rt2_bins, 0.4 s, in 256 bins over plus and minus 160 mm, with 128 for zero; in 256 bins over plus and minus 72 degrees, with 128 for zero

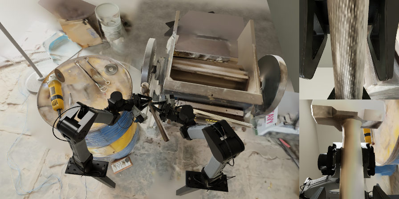R 297 3 183, 28 96 1, -2 2 -100, 61. L 341 18 179, 35 -94 -2, -4 1 -100, 27. Camera -148 -12 988, 52 3 -85, 10 -99 2

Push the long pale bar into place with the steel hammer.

0 128 130 128 128 128 128 88 128 128 128 128 128 128 255
